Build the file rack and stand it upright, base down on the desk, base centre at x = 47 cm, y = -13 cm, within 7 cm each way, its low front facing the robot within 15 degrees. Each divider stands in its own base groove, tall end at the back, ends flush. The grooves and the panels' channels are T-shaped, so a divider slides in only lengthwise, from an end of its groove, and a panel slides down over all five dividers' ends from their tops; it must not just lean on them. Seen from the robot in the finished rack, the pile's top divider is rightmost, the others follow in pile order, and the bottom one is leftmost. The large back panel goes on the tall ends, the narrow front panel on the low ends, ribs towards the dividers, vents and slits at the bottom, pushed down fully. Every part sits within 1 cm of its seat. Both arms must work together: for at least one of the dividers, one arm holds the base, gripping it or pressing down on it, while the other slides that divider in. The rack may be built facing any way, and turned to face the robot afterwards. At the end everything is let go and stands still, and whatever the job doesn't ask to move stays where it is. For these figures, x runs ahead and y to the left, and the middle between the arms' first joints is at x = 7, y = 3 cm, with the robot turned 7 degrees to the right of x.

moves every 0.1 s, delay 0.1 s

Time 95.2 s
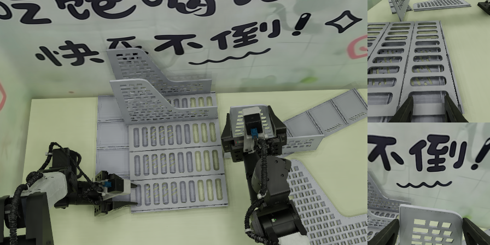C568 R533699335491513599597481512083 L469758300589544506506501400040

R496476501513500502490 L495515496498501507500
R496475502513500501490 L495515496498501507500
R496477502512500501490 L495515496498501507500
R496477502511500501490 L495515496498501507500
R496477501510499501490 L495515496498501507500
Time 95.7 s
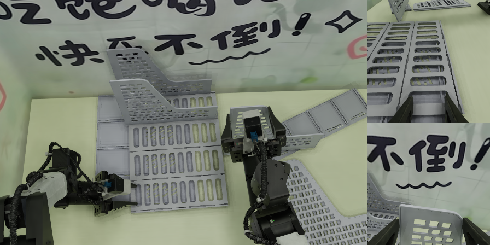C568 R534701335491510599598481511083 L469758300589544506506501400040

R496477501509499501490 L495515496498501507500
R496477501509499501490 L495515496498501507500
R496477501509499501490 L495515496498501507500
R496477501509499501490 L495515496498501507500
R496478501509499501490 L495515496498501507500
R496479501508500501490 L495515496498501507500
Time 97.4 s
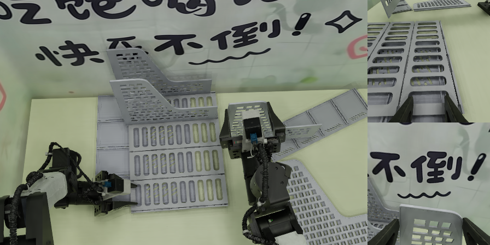C568 R532695335490501599598481510083 L469758300589544506506501400040

L495515496498501507500
L495515496498501507500
R500504500 L495515496498501507500
R500507500 L495515496498501507500
R499509500 L495515496498501507500
R499512500 L495515496498501507500
R499514501 L495515496498501507500
R500516500 L495515496498501507500
R500518500 L495515496498501507500
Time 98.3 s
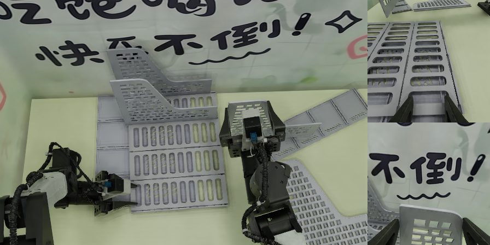C568 R532695336490500600598482510083 L469758300589544506506501400040

R500520499 L495515496498501507500
R500520499 L495515496498501507500
R500519498 L495515496498501507500
R500517497 L495515496498501507500
R500516497 L495515496498501507500
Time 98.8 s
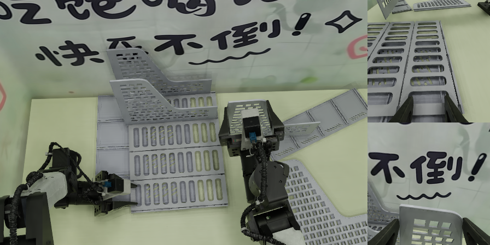C568 R532696337490499600598482510083 L469758300589544506506501400040

R501517497 L495515496498501507500
R500514498 L495515496498501507500
R500508499 L495515496498501507500
R500507500 L495515496498501507500
R500506500 L495515496498501507500
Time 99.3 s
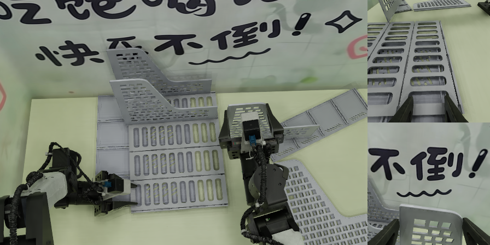C568 R532698336490500600598482510083 L469758300589544506506501400040

R500506500 L495515496498501507500
R499506500 L495515496498501507500
R500506500 L495515496498501507500
R500506500 L495515496498501507500
R500506500 L495515496498501507500
R499506500 L495515496498501507500
R499506500 L495515496498501507500
R500505500 L495515496498501507500
R500505500 L495515496498501507500
R500505500 L495515496498501507500
R499505500 L495515496498501507500
R499505500 L495515496498501507500
R500505500 L495515496498501507500
R500505500 L495515496498501507500
R500505500 L495515496498501507500
R500505500 L495515496498501507500
R500504499 L495515496498501507500
R500503498 L495515496498501507500
R500503497 L495515496498501507500
R501502496 L495515496498501507500
R501503496 L495515496498501507500
R500503496 L495515495498501507500
R500504497 L495515496498501507500
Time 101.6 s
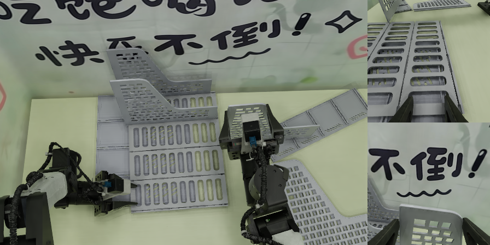C568 R532698336490499600598482510083 L469758300589544506506501400040

R500505498 L495515496498501507500
R500504498 L495515496498501507500
R500504498 L495515496498501507500
R500504498 L495515496498501507500
R500505498 L495515496498501507500
R500504498 L495515496498501507500
R500504498 L495515496498501507500
R500503499 L495515496498501507500
R500502500 L495515496498501507500
R500502500 L495515496498501507500
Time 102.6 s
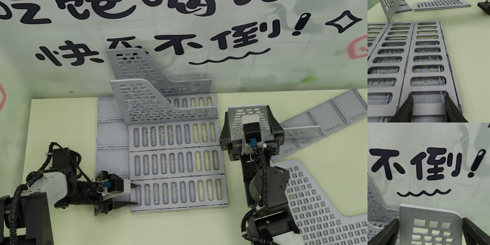C568 R532698335490499600598482509083 L469758300589544506506501400040

R500502500 L495515496498501507500
R500502500 L495515496498501507500
R500502500 L495515496498501507500
L495515496498501507500
R499496500 L495515496498501507500
R499496500 L495515496498501507500
R499495500 L495515496498501507500
R499496500 L495515496498501507500
R499497500 L495515496498501507500
R499497500 L495515496498501507500
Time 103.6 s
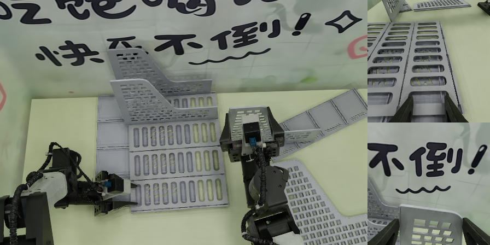C568 R533700335491502600598481509083 L469758300590544506506501400040

R499496500 L495515496498501507500
R499496500 L495515496498501507500
R499496500 L495515496498501507500
R500496500 L495515496498501507500
R500496500 L495515496498501507500
R500496500 L495515496498501507500
R500495500501501501490 L495515496498501507500
R501494500 L495515496498501507500
R502493500 L495515496498501507500
R503491499 L495515496498501507500
R503493499 L495515496498501507500
R503494500 L495515496498501507500
R503494500 L495515496498501507500
R503494500 L495515496498501507500
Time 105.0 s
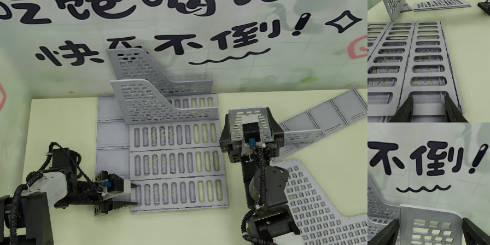C568 R533700335491503600598480509083 L469758300590544506506501400040

R503494500 L495515495498501507500
R503494500 L495515496498501507500
R503494500 L495515496498501507500
R502494500 L495515496498501507500
R501495500 L495515496498501507500
R501495500 L495515496498501507500
R501495500 L495515496498501507500
R500495500 L495515496498501507500
R500495501 L495515496498501507500
R500495501 L495515496498501507500
R501495501 L495515496498501507500
R500495501 L495515496498501507500
R500495501 L495515496498501507500
R500495501 L495515496498501507500
R500495501 L495515495498501507500
R500495501 L495515496498501507500
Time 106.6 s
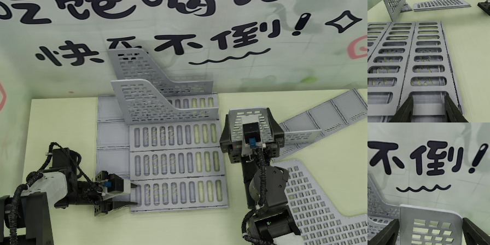C568 R533700334491503600598480509083 L469758300590544506506501400040

R500495500 L495515496498501507500
R499496500 L495515496498501507500
R499496500 L495515496498501507500
R500496500 L495515496498501507500
R500496500 L495515496498501507500
R500496500 L495515496498501507500
R499496500 L495515496498501507500
R500493500 L495515496498501507500
R500490500 L495515496498501507500
R501487500 L495515495498501507500
R501486500 L495515496498501507500
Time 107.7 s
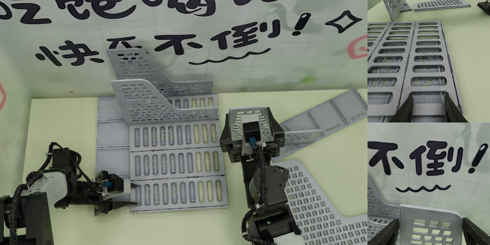C568 R533700335491504600598481509083 L469758300590544506506501400040

R499487498 L495515496498501507500
R497489497 L495515496498501507500
R496490495503500500490 L495515496498501507500
R496491495503501500490 L495515496498501507500
R496491496503501500490 L495515495498501507500
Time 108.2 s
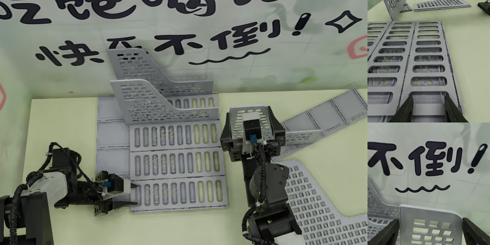C568 R533699335492505600598481508083 L469758300590544506506501400040

R496491496503500500490 L495515496498501507500
R496491496503499500490 L495515496498501507500
R496491497503499500490 L495515496498501507500
R496491497503499500490 L495515496498501507500
R496491497503499500490 L495515496498501507500
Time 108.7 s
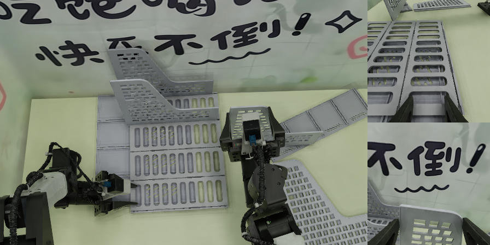C568 R533699335494505600598481507083 L469758300590544506506501400040

R496491497503499500490 L495515496498501507500
R496492498503499500490 L495515496498501507500
R496494499 L495515496498501507500
R497496500 L495515496498501507500
R497496500 L495515495498501507500
